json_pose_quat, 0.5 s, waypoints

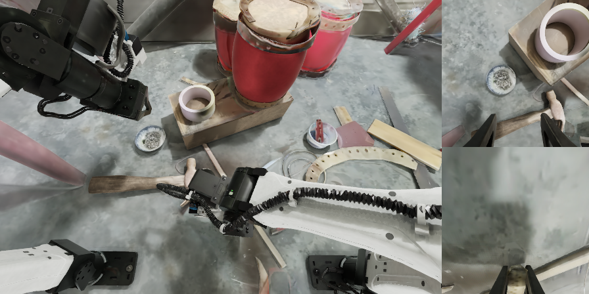R 120 -38 23, -1 -2 -100, 100 -8 -1, 19. L 322 191 225, 39 -10 -92, -26 -96 -1, 48. Camera 55 0 562, 45 1 -89, 2 -100 -1
{"right": {"position": [0.120, -0.038, 0.023], "rotation": [0.004, 0.734, 0.679, -0.011], "gripper": 0.019}, "left": {"position": [0.322, 0.191, 0.225], "rotation": [0.024, 0.970, -0.131, 0.202], "gripper": 0.048}}

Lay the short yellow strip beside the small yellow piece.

{"right": {"position": [0.121, -0.039, 0.070], "rotation": [0.001, 0.735, 0.678, -0.005], "gripper": 0.011}, "left": {"rotation": [0.024, 0.970, -0.131, 0.201]}}
